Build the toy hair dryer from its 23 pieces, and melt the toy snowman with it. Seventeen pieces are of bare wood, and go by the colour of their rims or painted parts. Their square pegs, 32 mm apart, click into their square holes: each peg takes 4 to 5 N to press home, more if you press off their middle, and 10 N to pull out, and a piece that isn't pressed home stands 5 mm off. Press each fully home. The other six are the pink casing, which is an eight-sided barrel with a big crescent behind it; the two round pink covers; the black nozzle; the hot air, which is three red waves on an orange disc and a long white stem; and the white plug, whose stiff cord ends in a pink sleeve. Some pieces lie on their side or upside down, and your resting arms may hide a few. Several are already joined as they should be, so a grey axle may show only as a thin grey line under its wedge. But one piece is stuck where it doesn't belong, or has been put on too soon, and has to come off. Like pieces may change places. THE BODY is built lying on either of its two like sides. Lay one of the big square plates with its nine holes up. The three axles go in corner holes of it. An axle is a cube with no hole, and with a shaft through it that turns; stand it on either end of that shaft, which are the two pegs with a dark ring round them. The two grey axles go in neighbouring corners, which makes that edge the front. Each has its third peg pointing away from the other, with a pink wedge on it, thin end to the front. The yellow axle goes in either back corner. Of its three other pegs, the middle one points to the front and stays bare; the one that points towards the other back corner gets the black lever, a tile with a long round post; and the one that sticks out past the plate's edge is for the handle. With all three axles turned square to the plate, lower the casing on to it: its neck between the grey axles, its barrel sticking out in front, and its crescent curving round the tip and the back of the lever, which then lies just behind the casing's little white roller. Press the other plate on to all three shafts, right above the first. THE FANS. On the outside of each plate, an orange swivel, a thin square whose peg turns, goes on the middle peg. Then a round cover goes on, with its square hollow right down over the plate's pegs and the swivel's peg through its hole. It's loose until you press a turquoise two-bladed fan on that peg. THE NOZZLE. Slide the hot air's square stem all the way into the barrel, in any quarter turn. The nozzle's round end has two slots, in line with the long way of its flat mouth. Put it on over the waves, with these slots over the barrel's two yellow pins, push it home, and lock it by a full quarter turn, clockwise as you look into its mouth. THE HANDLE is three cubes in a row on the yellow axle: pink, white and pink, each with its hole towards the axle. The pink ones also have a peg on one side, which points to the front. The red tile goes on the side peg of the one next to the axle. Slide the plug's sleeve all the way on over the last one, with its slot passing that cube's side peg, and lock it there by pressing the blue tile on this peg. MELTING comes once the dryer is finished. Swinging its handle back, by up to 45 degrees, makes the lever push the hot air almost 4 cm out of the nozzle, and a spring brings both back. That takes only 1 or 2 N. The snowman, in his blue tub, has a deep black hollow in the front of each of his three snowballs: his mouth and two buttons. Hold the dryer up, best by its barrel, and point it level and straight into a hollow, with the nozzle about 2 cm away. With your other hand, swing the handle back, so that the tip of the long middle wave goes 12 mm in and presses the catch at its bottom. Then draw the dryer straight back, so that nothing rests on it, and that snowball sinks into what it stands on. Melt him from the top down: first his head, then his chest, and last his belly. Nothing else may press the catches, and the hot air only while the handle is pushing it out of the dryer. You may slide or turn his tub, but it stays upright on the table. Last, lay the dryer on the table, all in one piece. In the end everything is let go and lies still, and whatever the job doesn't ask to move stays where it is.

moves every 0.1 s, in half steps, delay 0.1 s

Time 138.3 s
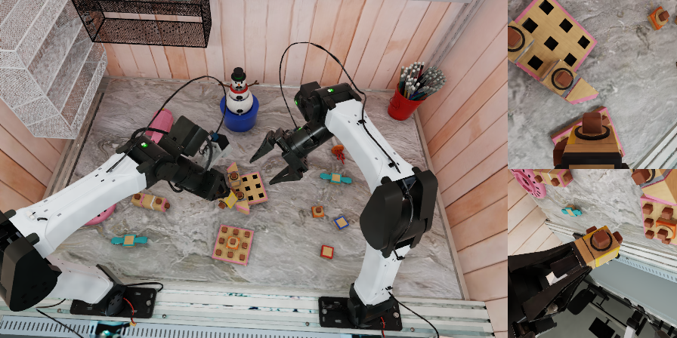C560 R506655340427562472568561458068 L483670334555583506575453453030

R521468492604438466500 L513476504401438479490
R522478496603438464500 L525490516398438483490
R521486504603438462500 L535492524396438486490
R520490513605436462500 L538488530396436488490
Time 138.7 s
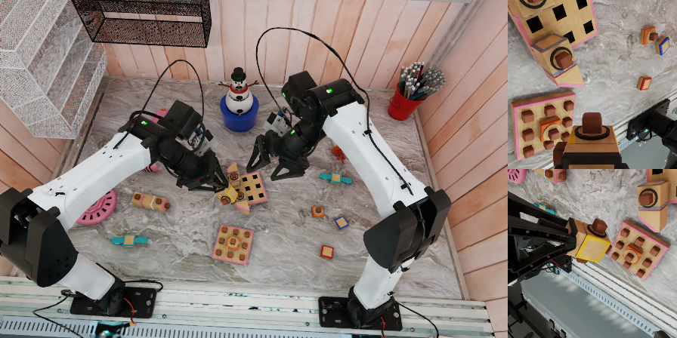C560 R505650334444582485580558516068 L484670339563577486578439512030

R520496519605436462500 L538484534396436488490
R518500523605438460500 L539482536396436488490
R515498530605440460500 L536482532405440488490
R512490534607440461500 L531480527411446491490
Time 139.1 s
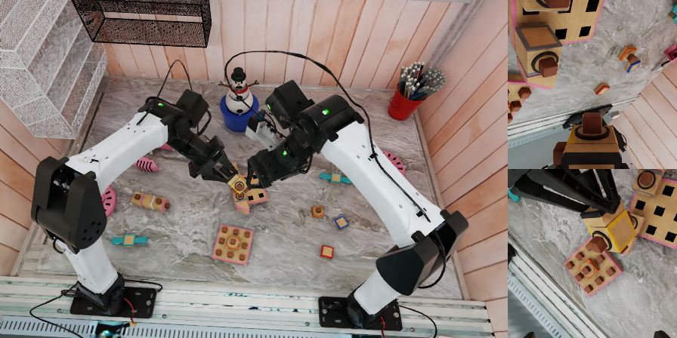C560 R505651331459591505572529563068 L490672347571566475564454561030

R511482541600448466500 L525476518432460492490
R509476543591456472500 L519474515450470490490
R505480552574470481500 L511478506466482492490
R499486553558480486500 L507480503478488492490
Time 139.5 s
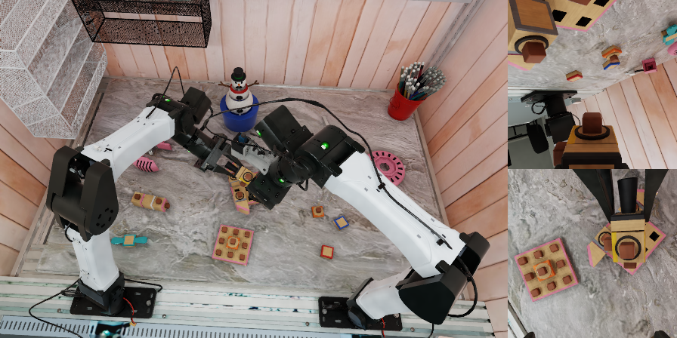C560 R505653330465590527552495585068 L493671349576558471552472581031

R497492553543490491500 L505482503486494492490
R494494550534496494500 L503484504490496492490
R497486541528500497500 L502486502490498492490
R500484535524502498500 L500486502492498491490
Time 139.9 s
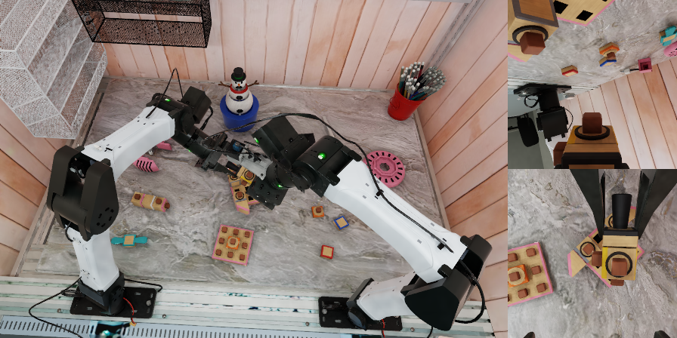C560 R505655333466588534547485587068 L493671349577557471550475583031

R501482530520504499500 L500486502493498493490
R502482526518504499500 L500486502493498493490
R504482526518504497500 L500486502493498493490
R504484524518504497500 L500486502493498493490
